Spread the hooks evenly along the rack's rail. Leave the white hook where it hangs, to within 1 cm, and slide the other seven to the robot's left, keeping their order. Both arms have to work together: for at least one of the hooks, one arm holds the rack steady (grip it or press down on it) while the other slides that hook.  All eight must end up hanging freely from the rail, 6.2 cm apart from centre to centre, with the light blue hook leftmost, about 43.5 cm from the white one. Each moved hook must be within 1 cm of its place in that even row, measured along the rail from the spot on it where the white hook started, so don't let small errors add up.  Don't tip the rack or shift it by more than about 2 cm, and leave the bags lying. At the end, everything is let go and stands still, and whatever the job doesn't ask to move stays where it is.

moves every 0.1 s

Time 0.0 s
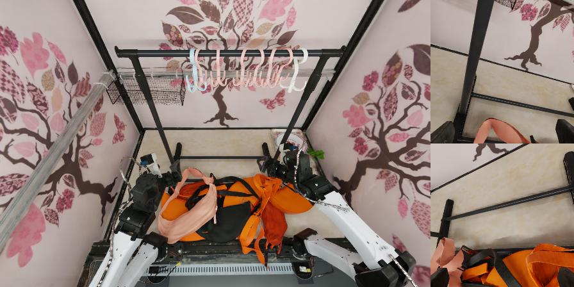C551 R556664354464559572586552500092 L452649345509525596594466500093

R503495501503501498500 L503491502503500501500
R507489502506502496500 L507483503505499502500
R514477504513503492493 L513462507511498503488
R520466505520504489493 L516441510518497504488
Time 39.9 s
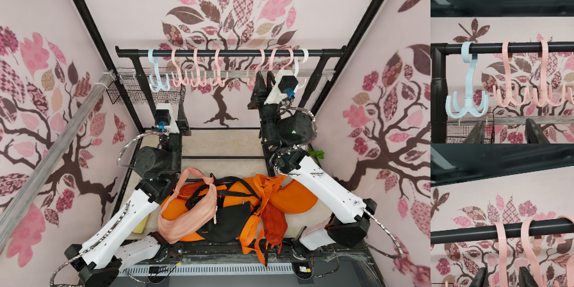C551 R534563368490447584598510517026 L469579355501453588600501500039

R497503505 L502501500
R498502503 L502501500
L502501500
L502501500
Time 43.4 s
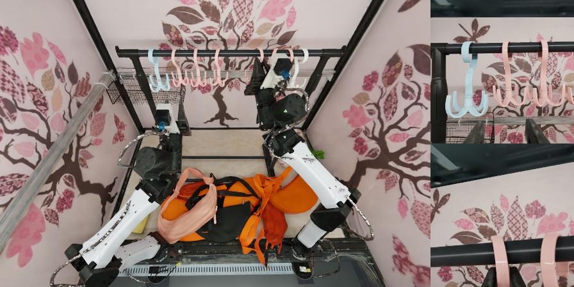C551 R531559380487447584597511522010 L469579355500452588600501500039

R470501499
R467503499
R470504499498502498500
R475504499499503498500
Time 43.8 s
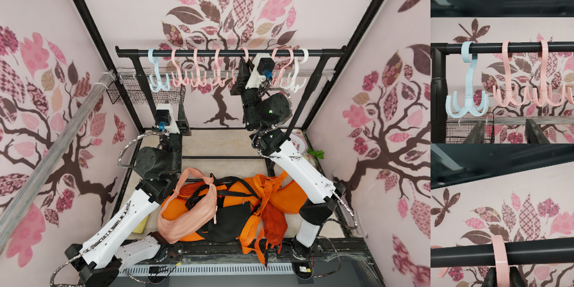C551 R520559379485447583596511524010 L469579355500452588600501500039

R484503499499503498500
R490502498499503499500
R495502498499503499500
R497502498
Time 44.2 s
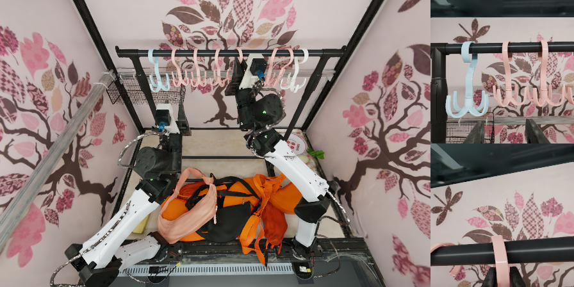C551 R517559379486447584597510523010 L469579355500452588600501500039

R498502499
R497503499
R497503499
R497503499
R497503499499501499530
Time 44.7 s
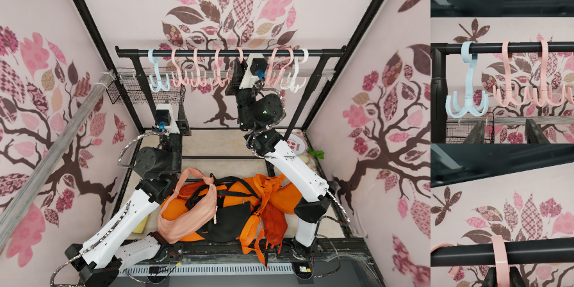C551 R517558379486447584597510522015 L469579355500452588600501500039

R496503499499501499530
R496503499499501499518
R497503499
R496503499
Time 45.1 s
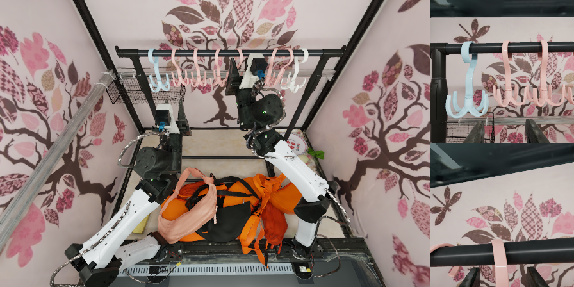C551 R517558379486447584597510522039 L469579355500452588600501500039

R496503499
R501503490
R505502481
R513502470
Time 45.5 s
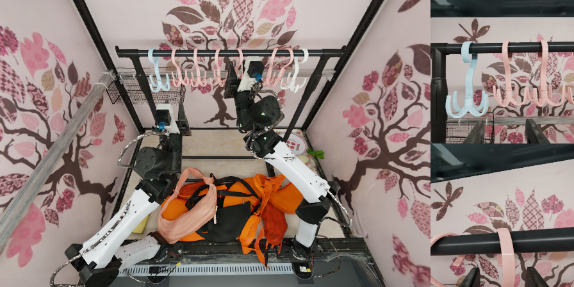C551 R515562378484450585597508523039 L469579355500452588600501500039

R525494458501503500500
R533486454503504503500
R539486464504511500500
R539493478503518496500
